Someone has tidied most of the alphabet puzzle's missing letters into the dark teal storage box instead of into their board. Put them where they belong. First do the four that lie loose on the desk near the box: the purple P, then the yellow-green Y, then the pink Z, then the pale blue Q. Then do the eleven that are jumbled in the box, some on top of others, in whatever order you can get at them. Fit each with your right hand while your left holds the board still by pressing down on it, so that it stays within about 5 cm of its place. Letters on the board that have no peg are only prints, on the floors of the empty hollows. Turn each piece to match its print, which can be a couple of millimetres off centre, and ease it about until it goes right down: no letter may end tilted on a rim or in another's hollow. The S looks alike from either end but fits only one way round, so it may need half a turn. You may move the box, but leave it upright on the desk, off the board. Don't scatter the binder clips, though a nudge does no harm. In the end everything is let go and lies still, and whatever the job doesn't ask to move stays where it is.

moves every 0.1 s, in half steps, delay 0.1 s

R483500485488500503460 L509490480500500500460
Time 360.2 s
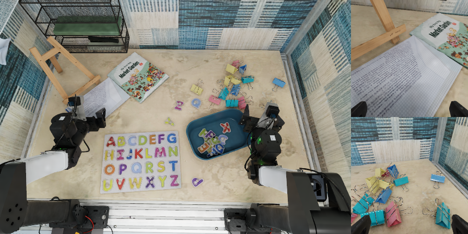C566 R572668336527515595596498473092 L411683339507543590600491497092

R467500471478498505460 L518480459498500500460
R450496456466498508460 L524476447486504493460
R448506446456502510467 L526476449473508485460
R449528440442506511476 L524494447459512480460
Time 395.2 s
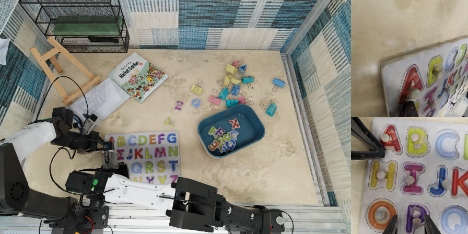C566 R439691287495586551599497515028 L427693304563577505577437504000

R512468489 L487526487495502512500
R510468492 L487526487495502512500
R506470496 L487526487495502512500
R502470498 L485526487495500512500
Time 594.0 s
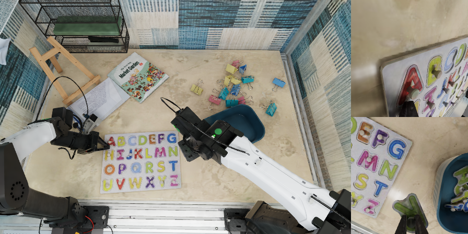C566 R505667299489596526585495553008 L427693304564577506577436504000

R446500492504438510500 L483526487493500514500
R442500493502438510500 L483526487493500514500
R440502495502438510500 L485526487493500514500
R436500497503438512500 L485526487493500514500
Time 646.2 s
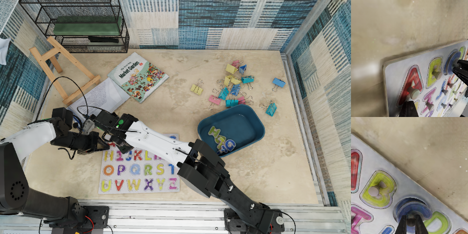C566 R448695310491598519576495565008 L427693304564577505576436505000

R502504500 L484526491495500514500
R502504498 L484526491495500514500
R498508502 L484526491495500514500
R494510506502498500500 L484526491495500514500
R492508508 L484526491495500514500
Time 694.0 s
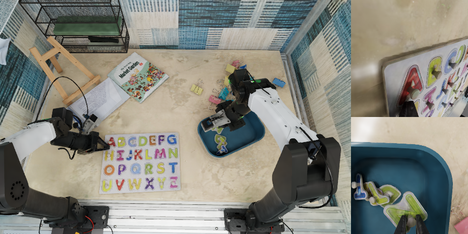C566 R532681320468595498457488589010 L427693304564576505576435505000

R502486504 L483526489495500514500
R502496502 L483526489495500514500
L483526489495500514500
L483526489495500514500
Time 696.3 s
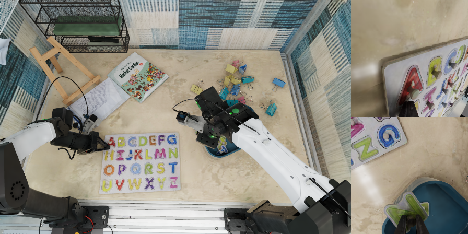C566 R515670309485596522541485590010 L427693304564576505576435505000

R466502500508568498500 L483526489495500514500
R466502500508570498500 L483526489495502514500
R466504502508570496500 L483526489495500514500
R466506500506570496500 L483526489495500514500
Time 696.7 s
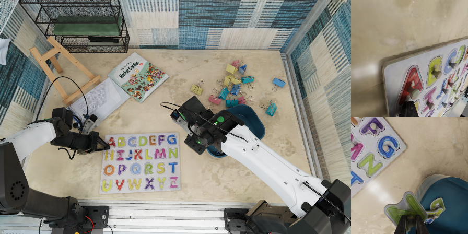C566 R509670306493596526564484575010 L427693304564576505576435505000

R466506498506568496500 L483526489495502514500
R468506497506568496500 L483526489495502514500
R466506496506568496500 L485526489495502514500
R468508495506568494500 L485526489495502514500
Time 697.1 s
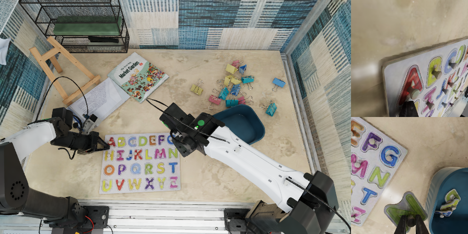C566 R503670304502596527582483555009 L427693304564576505576435505000

R468510493506568494500 L483526489495500514500
R470514491506566494500 L483526489495500514500
R472516491506566492500 L483526489495500514500
R474524491506566492500 L483526489495500514500
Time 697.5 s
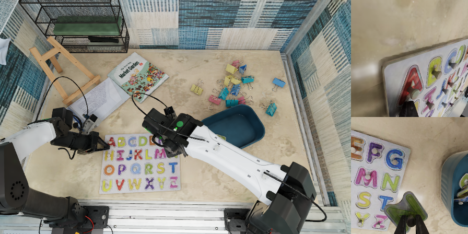C566 R497670301511597524594483529009 L427693304564576505576435505000

R476530493506564492500 L483526489495500514500
R482538493506564492500 L483526489495500514500
R484540495506564492500 L483526489495502514500
R488544499506562492500 L483526489495502514500
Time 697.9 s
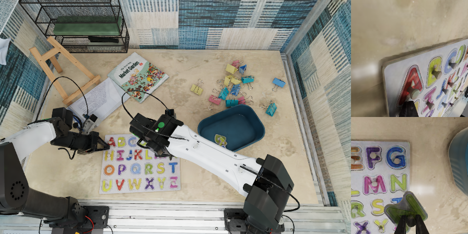C566 R493674299519597518598481501009 L427693304564576505576435505000

R490548498506562492500 L483526489495502514500
R496552500504560492500 L483526489495502514500
R496554498504560494500 L483526489495500514500
R498554500504548496500 L483526489495502514500
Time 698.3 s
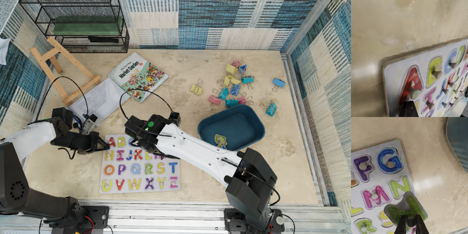C566 R492680298525596512594478474009 L427693304564576505576435505000

R498552500504536496500 L485526489495502514500
R498550502504526496500 L485526489495502514500
R498552502502518496500 L483526489495500514500
R500552502502514494500 L483526489495500514500
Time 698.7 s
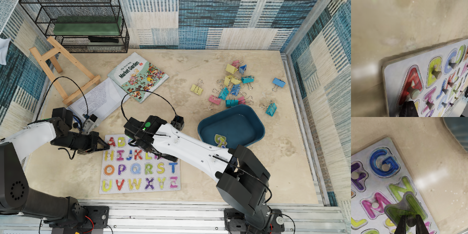C566 R491684298527596508589479459009 L427693304564576505576435505000

R502550502502512494500 L483526489495500514500
R502544504502510494500 L483526489495500514500
R504542504502508494500 L483526489495500514500
R504544504502506494500 L483526489495500514500
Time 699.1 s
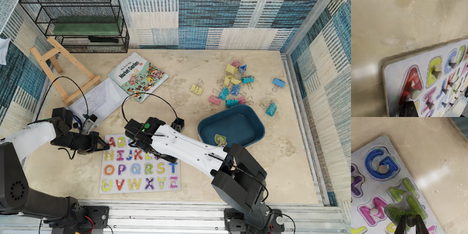C566 R491687297527596507587479455009 L427693304564576505576435505000

R506542504502504494500 L483526489495500514500
R506538504502504494500 L483526489495500514500
R506532504502504494500 L483526489495502514500
R506530504502504494500 L485526489495502514500
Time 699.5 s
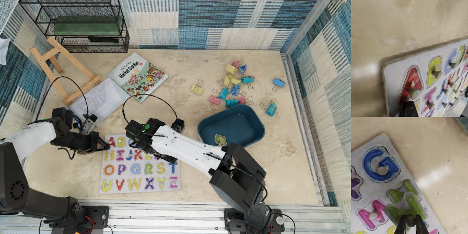C566 R491689297527596507587479455009 L427693304564576505576435505000

R508528502502504492500 L483526489495502514500
R508528502502504492500 L483526489495500514500
R506524502502502492500 L483526489495500514500
R504514504 L483526489495502514500
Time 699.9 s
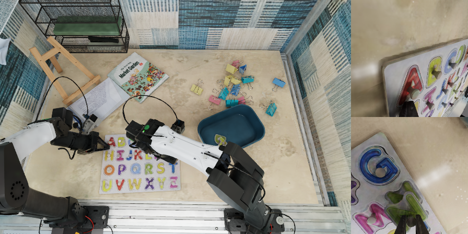C566 R491691297528596506586477454009 L427693304564576505576435505000

R502504506 L483526489495500514500
R502498506 L483526489495500514500
R502498504 L485526489495502514500
L485526489495502514500
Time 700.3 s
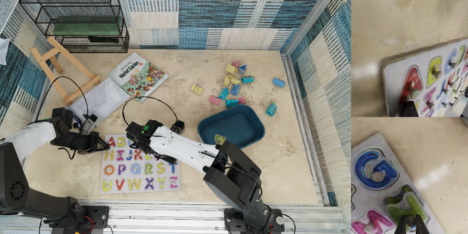C566 R491693298530595506585477453009 L427693304564576505576435505000

L483526489495500514500
L483526489495500514500
L483526489495500514500
L483526489495500514500
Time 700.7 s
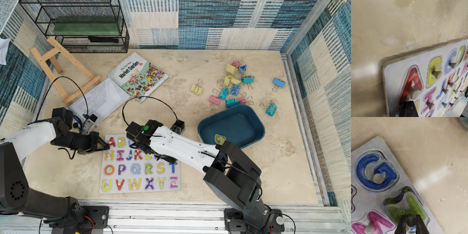C566 R492693298530595507585477453009 L427693304564576505576435505000

R500504498502500506500 L483526489495500514500
R500510498505500514500 L483526489495500514500
R498508498505500514500 L483526489495500514500
R488494505507500514500 L483526489495500514500
R488498505502500510500 L483526489495502514500
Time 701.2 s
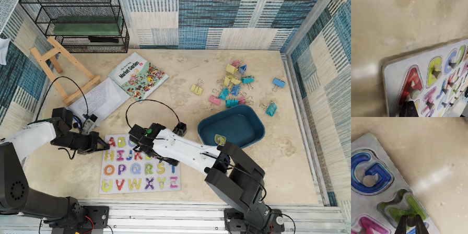C566 R493695297529595508585478453009 L427693304564576505576435505000

R488500505502500508500 L485526489495502514500
R488500505502500508500 L485526489495502514500
R488500505502500508500 L483526489495500514500
R488500505502500508500 L483526489495500514500
R488500505502500508500 L483526489495500514500
R488500505502500508500 L483526489495500514500
R490500504502500508500 L483526489495500514500
R490500504502500508500 L483526489495500514500
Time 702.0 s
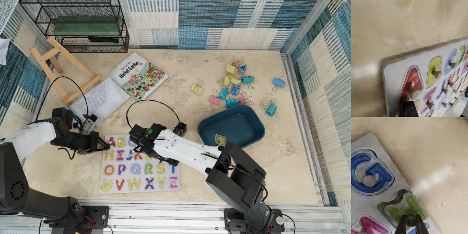C566 R493695297528596509586480453009 L427693304564576505576435505000

R490500502500500506500 L483526489495500514500
R492500502 L483526489495500514500
R494500500 L483526489495502514500
R494500500 L483526489495502514500
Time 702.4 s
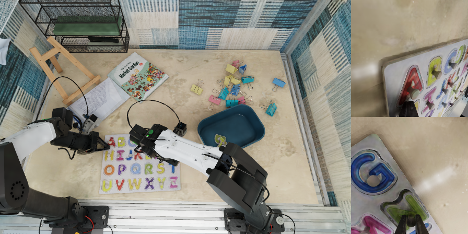C566 R492695298526596510586482452009 L427693304564576505576435505000

R494500500 L483526489495502514500
R496500500 L485526489495502514500
R496500500 L485526489495502514500
R496500500 L483526489495500514500
L483526489495500514500
L483526489495500514500
L483526489495500514500
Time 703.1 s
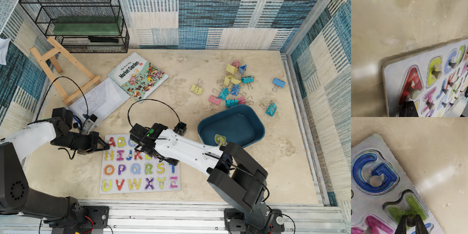C566 R492695298525597509586483452009 L427693304564576505576435505000

L483526489495500514500
L483526489495500514500
R502500504500504506500 L483526489495500514500
R504504508501508514500 L483526489495500514500
R504504510501510518500 L483526489495502514500
R506502508503508514500 L483526489495502514500
R506502506504504508500 L485526489495502514500
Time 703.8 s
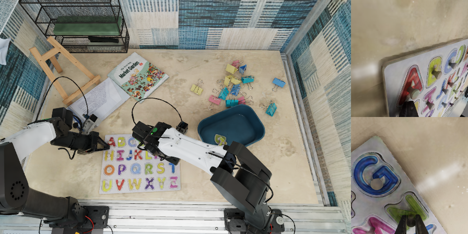C566 R492696299520598508585487450009 L427693304564576505576435505000

R506502506 L485526489495502514500
R506502504 L483526489495500514500
R508500504 L483526489495500514500
R508500504 L483526489495500514500
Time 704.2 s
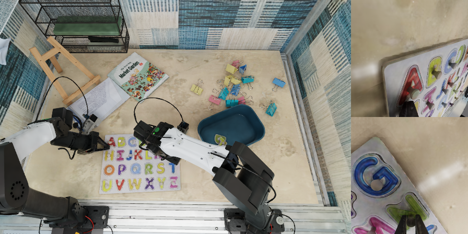C566 R492696299518598508585489449009 L427693304564576505576435505000

R508500504 L483526489495500514500
R506500504 L483526489495500514500
R506500504 L483526489495500514500
R504500504 L483526489495502514500
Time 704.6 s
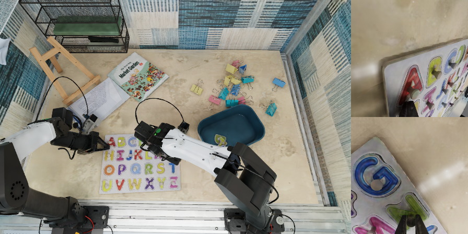C566 R492696299516598509585490449009 L427693304564576505576435505000

R506500504 L483526489495500514500
R506500504 L483526489495502514500
R504500504 L485526489495502514500
R504500504 L483526489495502514500
R504500504 L483526489495500514500
R504500504 L483526489495500514500
R504500504 L483526489495502514500
R504500502 L483526489495502516500
L483526489495500514500
L483526489495500516500
L483526489495500516500
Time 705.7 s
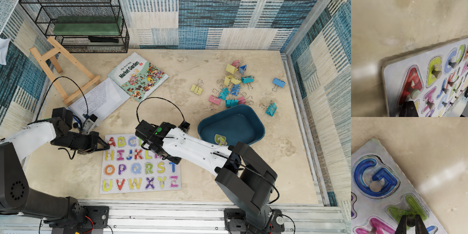C566 R492696299516598509585491448009 L427693304564576505576435505000

L483526489495500516500
R502502500504500498500 L481526489495500516500
R500504502506502500500 L481526489495500516500
R500504500508502500500 L481526489495500516500
R500504500508502500500 L481526489495500516500
R500506500508502498500 L481526489495500516500
R500506500506502498500 L481526489495500516500
